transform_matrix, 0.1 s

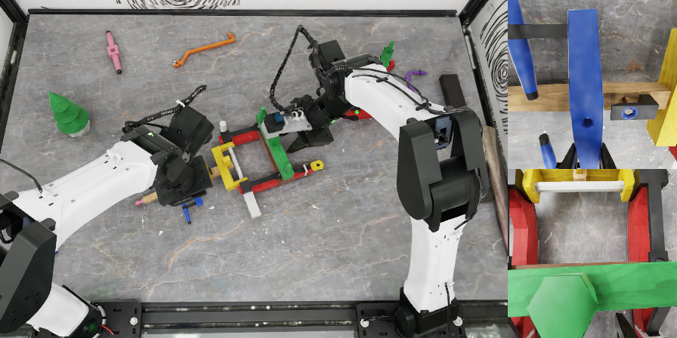R 366 -85 48, -15 53 -83, 95 32 3, 39. L 250 108 54, 4 -17 -98, 32 -93 17, 17. Camera -7 5 853, 36 -2 -93, -1 -100 2
right matrix: -0.284 0.946 -0.154 0.366 0.784 0.321 0.530 -0.085 0.552 0.029 -0.834 0.048; gripper: 0.039
left matrix: 0.946 0.322 0.044 0.250 0.324 -0.931 -0.167 0.108 -0.012 0.172 -0.985 0.054; gripper: 0.017

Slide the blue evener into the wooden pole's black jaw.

right matrix: -0.273 0.943 -0.188 0.359 0.775 0.332 0.538 -0.082 0.570 0.001 -0.822 0.043; gripper: 0.040
left matrix: 0.938 0.343 0.054 0.255 0.347 -0.923 -0.166 0.106 -0.008 0.175 -0.985 0.051; gripper: 0.003
